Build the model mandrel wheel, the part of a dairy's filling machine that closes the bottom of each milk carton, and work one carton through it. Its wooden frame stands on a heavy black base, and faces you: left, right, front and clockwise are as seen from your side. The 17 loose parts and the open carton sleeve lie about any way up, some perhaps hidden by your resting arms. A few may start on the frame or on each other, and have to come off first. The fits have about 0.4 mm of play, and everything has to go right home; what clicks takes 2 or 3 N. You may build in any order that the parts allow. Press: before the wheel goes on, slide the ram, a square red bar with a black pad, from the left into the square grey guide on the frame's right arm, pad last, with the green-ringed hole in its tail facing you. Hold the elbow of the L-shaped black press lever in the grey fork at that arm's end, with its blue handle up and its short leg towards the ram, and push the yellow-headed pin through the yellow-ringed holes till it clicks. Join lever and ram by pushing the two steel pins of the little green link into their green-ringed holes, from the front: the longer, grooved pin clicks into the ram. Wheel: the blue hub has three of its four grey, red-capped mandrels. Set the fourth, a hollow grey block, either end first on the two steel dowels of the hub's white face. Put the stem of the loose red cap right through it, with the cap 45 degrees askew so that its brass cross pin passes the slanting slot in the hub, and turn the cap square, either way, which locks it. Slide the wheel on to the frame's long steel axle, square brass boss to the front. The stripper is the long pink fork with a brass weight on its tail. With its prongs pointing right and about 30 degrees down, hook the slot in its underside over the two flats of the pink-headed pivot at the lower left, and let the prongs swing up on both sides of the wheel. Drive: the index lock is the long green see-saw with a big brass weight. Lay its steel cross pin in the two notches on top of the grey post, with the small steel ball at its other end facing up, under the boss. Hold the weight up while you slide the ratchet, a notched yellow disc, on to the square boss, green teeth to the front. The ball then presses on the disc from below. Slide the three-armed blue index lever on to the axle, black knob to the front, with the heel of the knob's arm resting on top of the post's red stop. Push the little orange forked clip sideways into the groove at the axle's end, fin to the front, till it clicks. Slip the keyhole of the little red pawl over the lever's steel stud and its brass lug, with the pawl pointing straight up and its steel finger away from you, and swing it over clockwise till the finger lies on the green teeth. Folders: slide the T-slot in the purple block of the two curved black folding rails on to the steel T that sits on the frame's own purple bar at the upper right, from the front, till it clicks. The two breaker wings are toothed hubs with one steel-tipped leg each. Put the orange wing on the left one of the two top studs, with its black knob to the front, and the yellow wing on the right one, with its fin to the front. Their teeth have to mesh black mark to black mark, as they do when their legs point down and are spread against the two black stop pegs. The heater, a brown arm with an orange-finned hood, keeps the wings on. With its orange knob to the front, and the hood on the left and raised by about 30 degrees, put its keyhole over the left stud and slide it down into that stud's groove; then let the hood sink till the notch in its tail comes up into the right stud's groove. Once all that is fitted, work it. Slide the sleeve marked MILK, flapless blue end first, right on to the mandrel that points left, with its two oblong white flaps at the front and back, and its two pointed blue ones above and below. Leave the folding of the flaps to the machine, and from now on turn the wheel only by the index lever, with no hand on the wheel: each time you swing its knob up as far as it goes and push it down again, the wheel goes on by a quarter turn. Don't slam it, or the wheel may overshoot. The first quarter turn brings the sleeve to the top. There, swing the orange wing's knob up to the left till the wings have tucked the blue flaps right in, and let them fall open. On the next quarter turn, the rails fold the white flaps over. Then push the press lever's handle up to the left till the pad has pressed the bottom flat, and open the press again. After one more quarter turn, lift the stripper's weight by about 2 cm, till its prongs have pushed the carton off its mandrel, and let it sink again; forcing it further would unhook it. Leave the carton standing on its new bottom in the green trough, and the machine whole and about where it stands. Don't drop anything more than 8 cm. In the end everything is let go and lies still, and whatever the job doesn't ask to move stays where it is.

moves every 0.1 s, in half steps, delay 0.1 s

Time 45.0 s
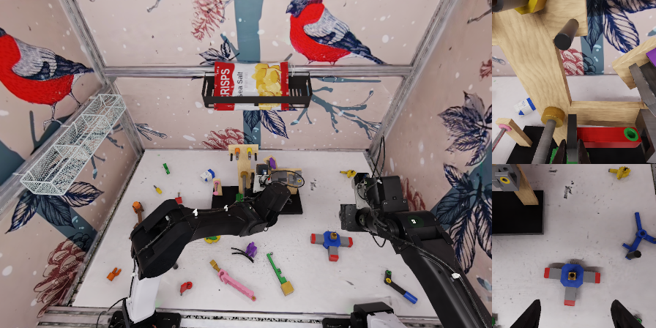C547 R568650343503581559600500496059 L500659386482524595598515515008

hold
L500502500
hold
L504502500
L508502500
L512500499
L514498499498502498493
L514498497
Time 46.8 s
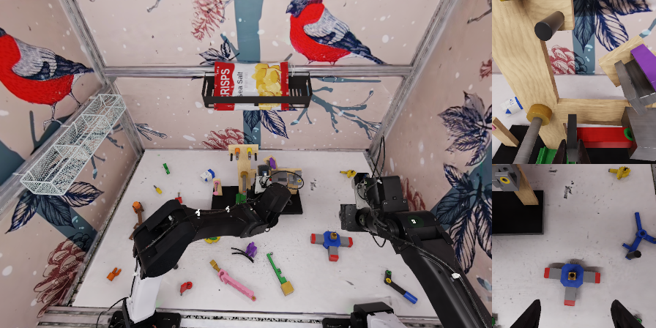C547 R568650343503581559600500496060 L503661387488524596599508510008

L512496505499524486493
L508496504500520492493
L504494502500516496493
L500494498500512498493
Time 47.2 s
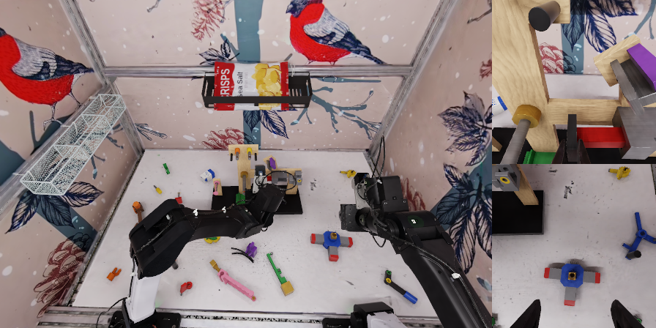C547 R568650343503581559600500496060 L505662388498525597600500502008

L498494498498510500493
L498492498498508500493
L496492498498508502493
L496492498498506502493
L496492498498506502493
L496492498498506502493
L496492498498508502493
L498492496498508500493
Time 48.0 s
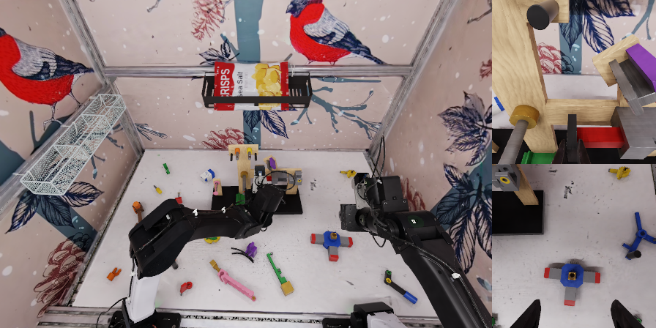C547 R568650343503581559600500496060 L505662388499525597600499501008

L496494496498506500493
L496494496
L496494496
L496494496
L496494496
L496494496
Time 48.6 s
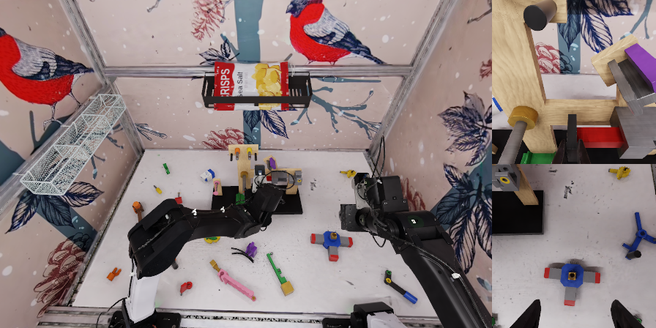C547 R568650343503581559600500496060 L505662388501526597600499500008

L496494496
L498494496
L500494498
L502494498
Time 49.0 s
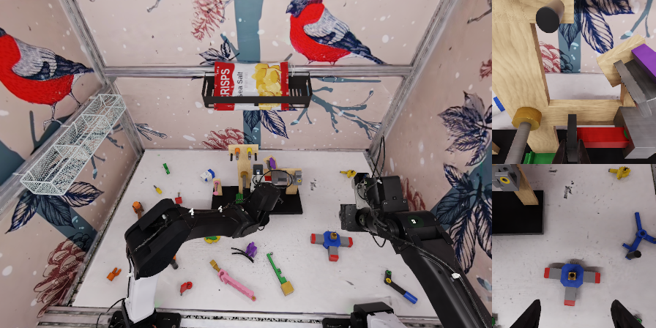C547 R568650343503581559600500496060 L504662388501526596600499499008

L502494498
L502494498
L502494498
L502496498
L502496498
L506496498502502498493
L510496495502504498493
L516496493502506496493
L522494493500508494493
L526494491500510494493
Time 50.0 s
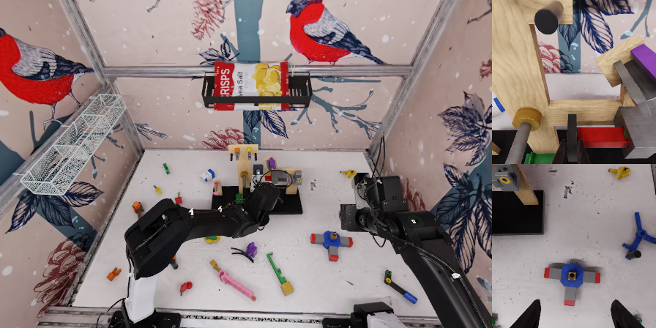C547 R568650343503581559600500496060 L504662388501526596600500499008

L529494488500512492493
L535494488500512492493
L537494488500512492493
L543494488500512492493
L549494487500512492493
L549494487500512492493
L555494487500512492493
L559494487501512490493
L561494487501512490493
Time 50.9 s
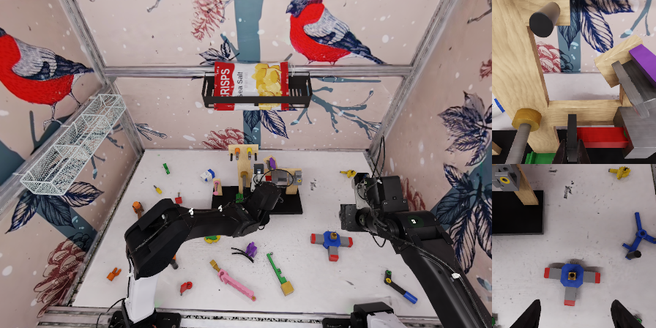C547 R568650343503581559600500496060 L504662388501527596600501499008

L567496486501512488493
L571496486501512488493
L569496486501512488493
L569496486503512486493
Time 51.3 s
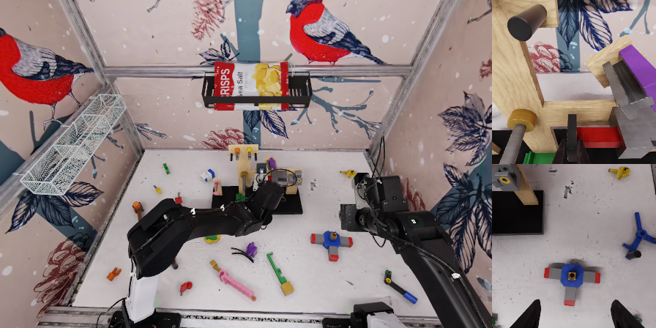C547 R568650343503581559600500496060 L506661388500528596600503499008

L571496486503514486493
L571496486503514484493
L573494488501516484493
L573494488501516484493
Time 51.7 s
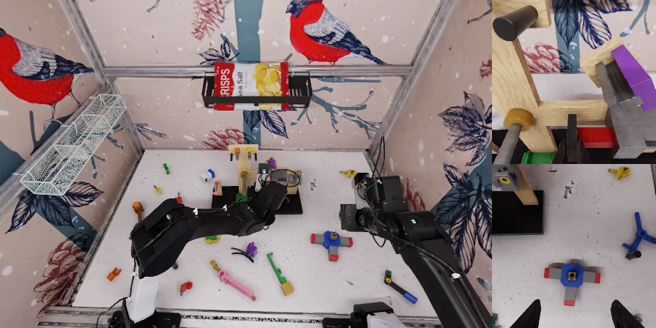C547 R568650343503581559600500496060 L507661388499527596600503500008

L569494488501516484493
L567494488503516484493
L567494488503516484493
L567494488503516484493
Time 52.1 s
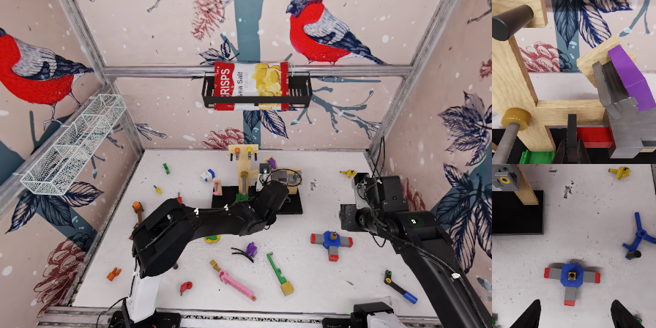C547 R568650343503581559600500496060 L508661388499528596600503500008

L567494488503516484493
L567494488503516484493
L565494489503516484493
L565494489503516486493
L563494489503516486493
L563494489503516484493
L563494489503516484493
L563494489503516484493
L557494489503514486493
L552496489503514488493
L538496492501510490493
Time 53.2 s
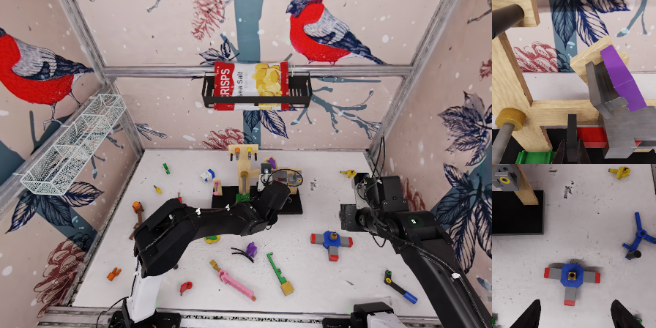C547 R568650343503581559600500496060 L509662388500528596600502500008

L526496493502508494493
L520496493502506494493
L514496493500506496493
L510498495500504498493
L504498496
L498498496500502500493
L498498496
L504498494500504498493
L510496493500506498493
L514496491500508496493
L519494489500510494493
L523494489500512494493
L529494486500514492493
L533492484500516492493
L539492482499518490493
L541492482499518490493
L547492481497518490493
L553492479497520490493
L553490479497520490493
L559490481497520490493
L565490481497520490493
L567490480499520488493
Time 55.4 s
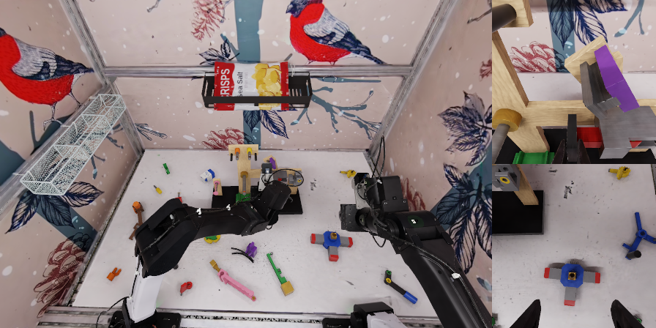C547 R568650343503581559600500496060 L510662388500528596600502499008

L569490480499520488493
L571490480501520486493
L571490480501520486493
L571490480501520486493
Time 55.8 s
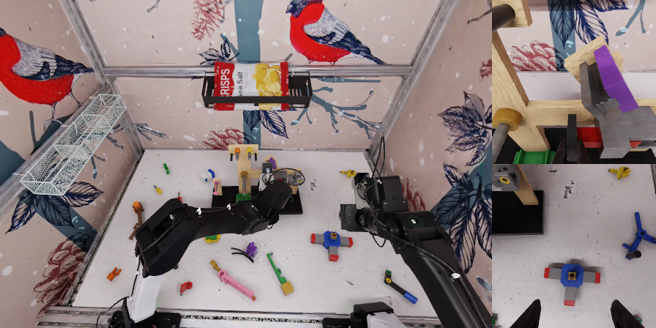C547 R568650343503581559600500496060 L510662388500529596600502500008

L569490480501522488493
L567490480501520488493
L567490480501520488493
L565490481501520488493
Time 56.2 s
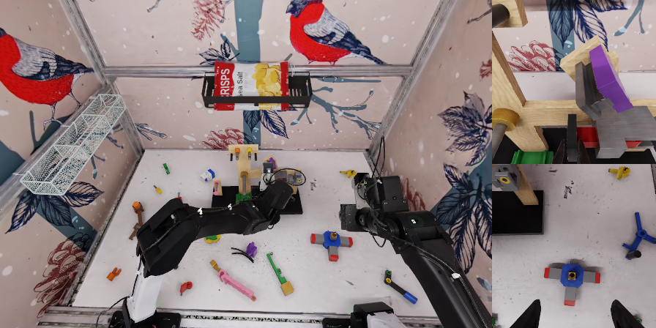C547 R568650343503581559600500496060 L511662388500529596600502499008

L565490481501520488493
L565490481501520486493
L557490481501518488493
L551492483501516490493
L545492486501516490493
L541494488500514492493
L535494488500512492493
L530494490500510494493
L524496493500508494493
L520496493500506496493
L514498495
L508498496500504498493
L516498493500506496493
L522498491500508496493
L524496491500510494493
L527496489500512494493
L533494486500514492493
L537494486500514492493
L543492484499518490493
L547492481499520488493
L551490481499520488493
L557490479499522486493
L561488477499524484493
L565488477499526484493
L569488474499528484493
L575486472499530482493
L577486472499532482493
L583486470499532480493
L586484467499534480493
L590484467499534480493
L590484467499534480493
L590484467499534480493
L590484467499534480493
L590484467499534480493
L590484467499534480493
L590484467499534480493
L590484467499534480493
L590484467499534480493
L590484467499534480493
L583486470499530482493
L575486474499528484493
L567488476499524484493
L561490479499522486493
L553490481499520488493
L545492484499516490493
L539492486500514492493
L531494488500512494493
L524496491500510494493
L518498493500506496493
L512498495500504498493
L520498493500508496493
L527496489500510494493
L535494486500514492493
L541492484499516490493
L541492484499516490493
L549492481499520488493
L555490477499522486493
L555490479499522488493
L563488475499526486493
L569486472499528484493
L569486472499528484493
L577486470499532482493
L584484468499534480493
L582484468499534480493
L590482463499536478493
L598482461499540476493
L602480459499542476493
L608480456499542474493
L610480456499542474493
L612480456499544474493
L612478456499544474493
L610480456499542474493
L610480456499542474493
L610478456499542474493
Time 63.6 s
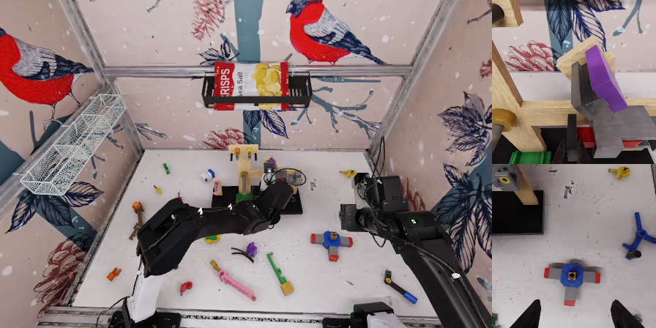C547 R568650343503581559600500496060 L512662388501529596600502498008

L610480456499542476493
L610480456499542476493
L610480456499542476493
L610480456499542474493
L555490479499522488514
L500500500500500500506
L500500500500500500511
L494500504
L494500504
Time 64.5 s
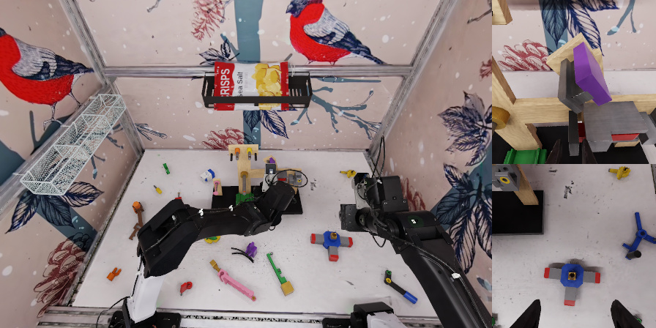C547 R568650343503581559600500496060 L513662387503529596600501496017

L498500504
L498500504
L498500504
L498500504
L498500504
L498500504
L498500504
L498500504
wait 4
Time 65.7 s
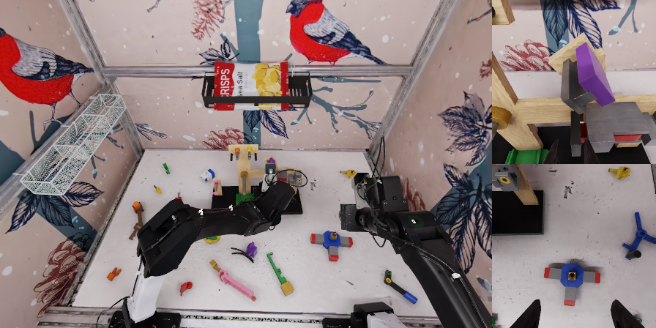C547 R568650343503581559600500496060 L513662387503529596600501497019

hold
hold
hold
L498498500502498500481
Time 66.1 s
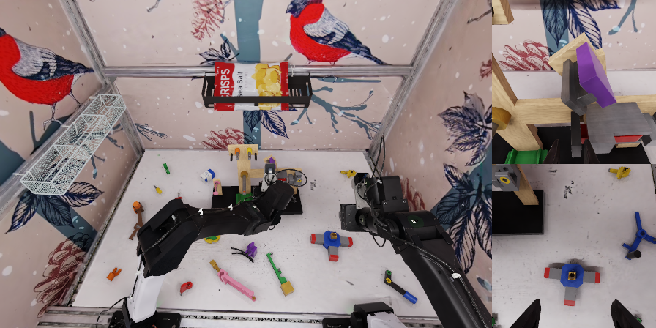C547 R568650343503581559600500496060 L513662387503529596600501496019

L498498500500498500481
L494500500502496502493
L492498500502494502493
L492498500502494502493
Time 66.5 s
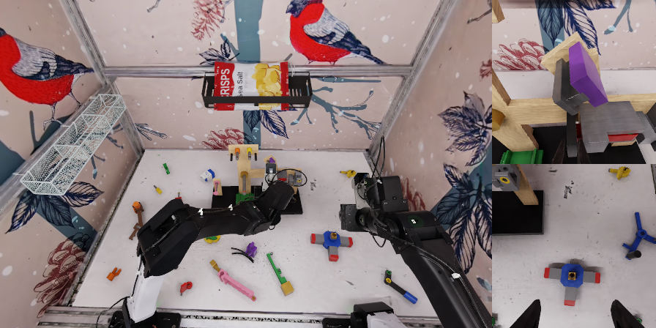C547 R568650343503581559600500496060 L514662387506530595600500494008

L490500501502494502493
L490498501502494502493
L490498501502494502493
L490500501502494502493
L490498501502494504493
L490500501502494504493
L490500501502494502493
L490498501502494502493
L490498501502494502493
L490500501502494502493
L490498501502494502493
L490498501502494502493
L490500501502494502493
L490498501502494502493
L490498501502494502493
L490498501502494502493
L490498501502494502493
L490500501502494502493
L490500501502494502493
L490498501502494502493
L490498501502494502493
L490498501502494502493
L490498501502494502493
L490500501502494502493
L492498500502494502493
L490498503502496502493
L488498505500500500493
L478498505
L468498506
L460498502
L450498503
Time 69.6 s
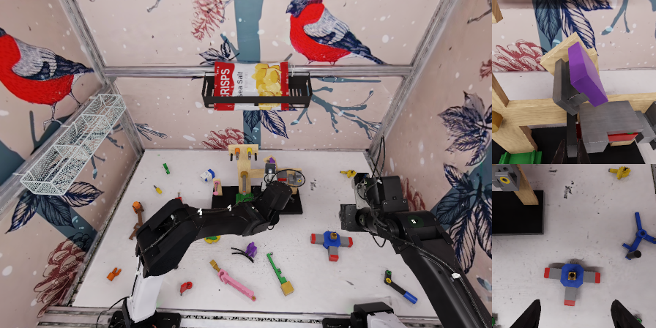C547 R568650343503581559600500496060 L514662387509529595600499491008

L438498501500492504493
L428498502500488506493
L418498502498482506493
L410498501498478508492
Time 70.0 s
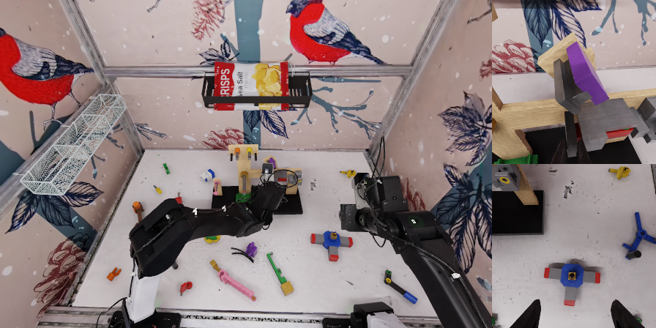C547 R568650343503581559600500496060 L514662387518529594598496482009

L406498503499474510492
L402498505499470510492
L400498509499468510492
L396500511499466510492
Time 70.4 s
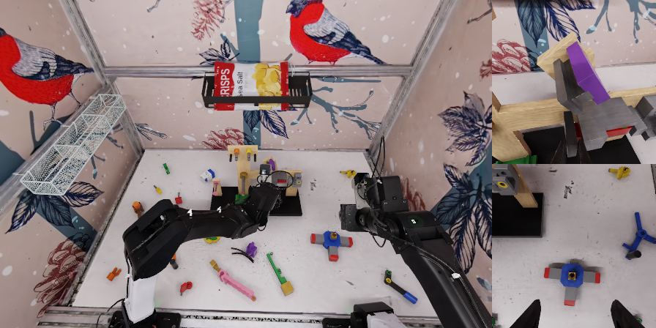C547 R568650343503581559600500496060 L513662386523529593597495477009

L395500514501464512492
L391500516501462512492
L389500518501460512492
L389500518499460512492
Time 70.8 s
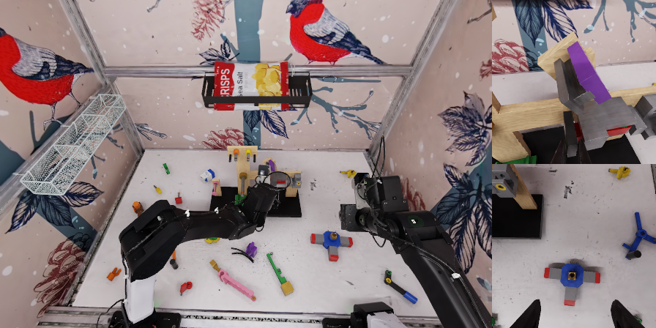C547 R568650343503581559600500496060 L513662385525529592597495475009

L391500520499458512492
L393500520501458512492
L393500522501458512492
L393500522501458512492
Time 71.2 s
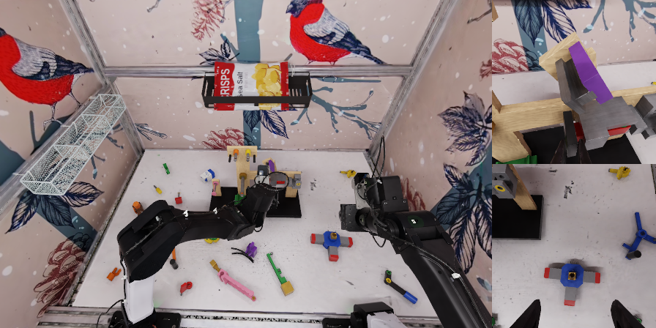C547 R568650343503581559600500496060 L511662385525530592597495476009

L409498521501462510492
L429498518500468508492
L439498517500472506493
L445498519502476504493
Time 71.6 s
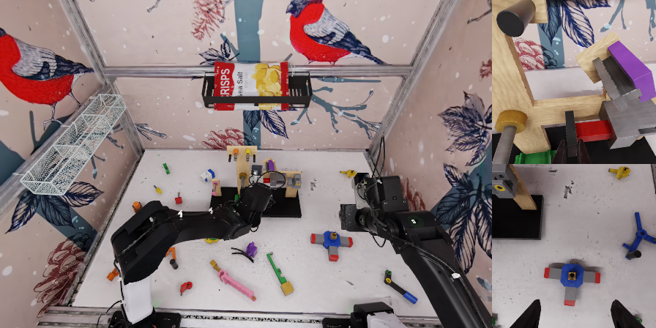C547 R568650343503581559600500496060 L505662385516531594599499484008

L453498519502480504493
L455498518502480502493
L459498516502482502493
L459498516502482502493
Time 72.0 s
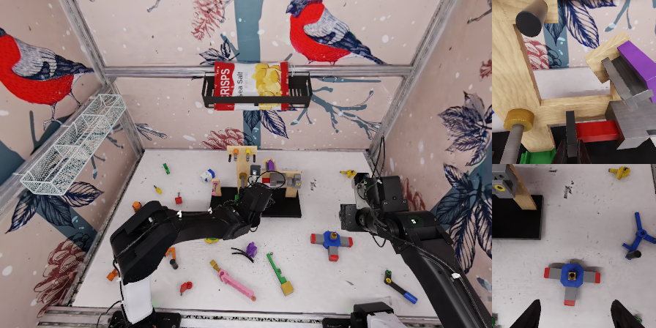C547 R568650343503581559600500496060 L504662385514531594599499486008

L459498516502482502493
L459498516502482502493
L459498516502482502493
L461498516502484502493
L465498514502484502493
L467498514502486502493
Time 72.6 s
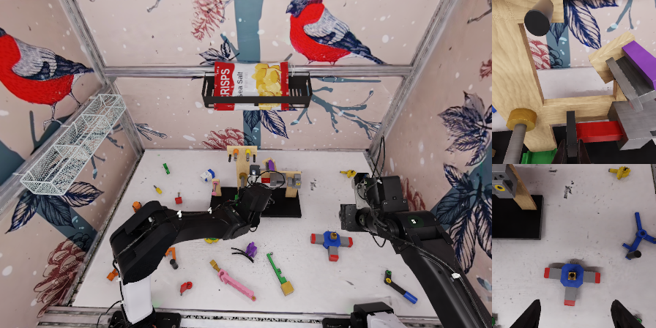C547 R568650343503581559600500496060 L503662385513531594599499487008

L467498514502486502493
L467498514502486502493
L480498507502490502493
L492500500502494504493
L492500500502494504493
L486500503504490504493
L478502503504488506493
L474502503504488506493
L468502504504488506493
L478500503502494504493
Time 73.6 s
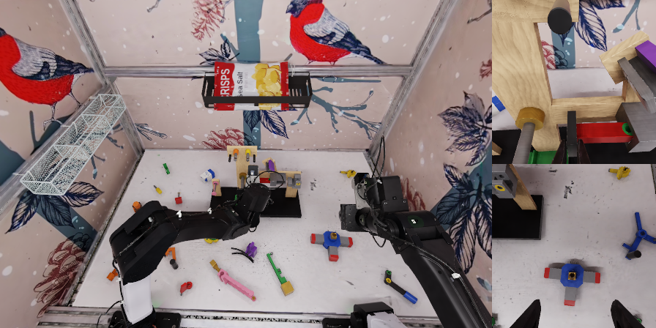C547 R568650343503581559600500496060 L500662386508530595600500491008

L488500499502502502493
L494500492500508500493
L492500492500508502493
L490502493498508504493
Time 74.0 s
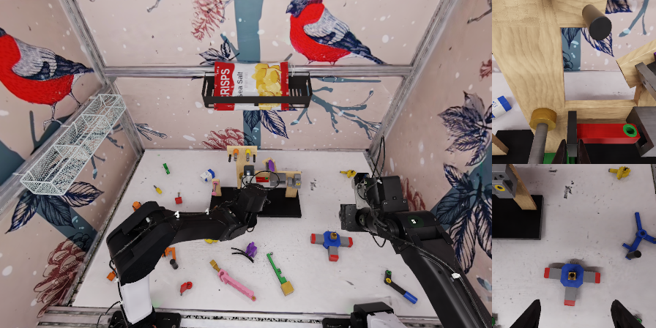C547 R568650343503581559600500496060 L498661386508528596600498492008

L490504499498504506493
L492506500496504506493
L492508502496502508493
L492508502498502508493
